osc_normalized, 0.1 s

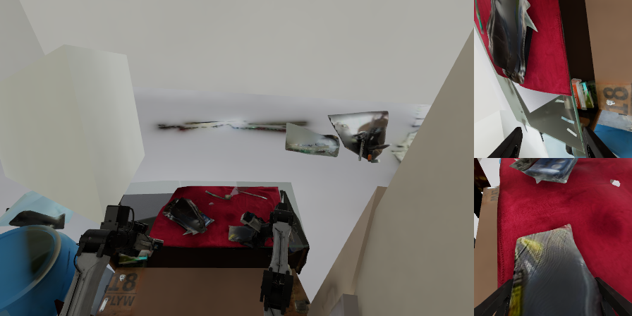R 483 -113 220, 9 84 -54, 99 -10 1, 84. L 325 246 344, 59 -4 -80, -80 13 -59, 62. Camera -128 -174 1103, 78 12 -61, 15 -99 0

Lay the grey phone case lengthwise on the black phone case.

[-0.008, 0.011, 0.035, 0.002, -0.012, -0.013, -0.65, 0.000, 0.000, 0.000, 0.000, 0.000, 0.000, -0.31]
